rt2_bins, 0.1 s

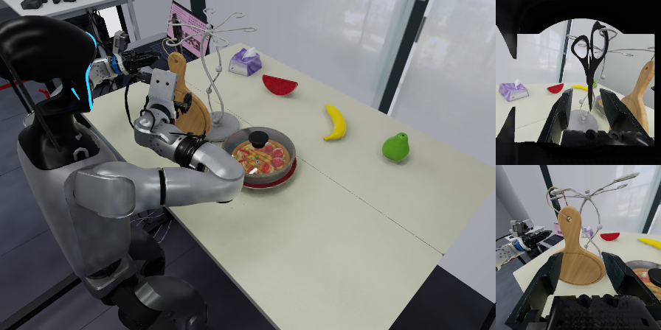R 269 75 245, 80 59 -8, 57 -80 -18, 60. L 353 299 225, 76 -62 19, -65 -73 22, 43. Camera -75 -530 666, 49 51 -70, 72 -69 0

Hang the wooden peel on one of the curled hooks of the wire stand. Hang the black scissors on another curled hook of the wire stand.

0 127 126 128 128 128 129 67 127 130 128 128 128 130 117
